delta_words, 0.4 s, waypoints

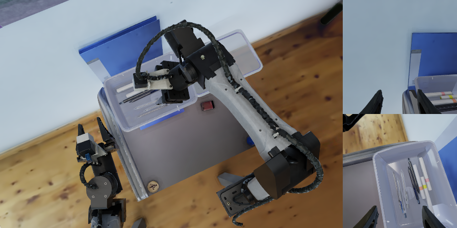R -38 684 183, -58 81 -13, -19 2 98, 59. L -219 685 91, -35 1 94, 94 0 35, 49. Camera 864, 0 98 17, 100 0 0

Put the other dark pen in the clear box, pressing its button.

R right 8 up 2 near 3 cw 1 tipright 2 open 1 L right 0 open 1
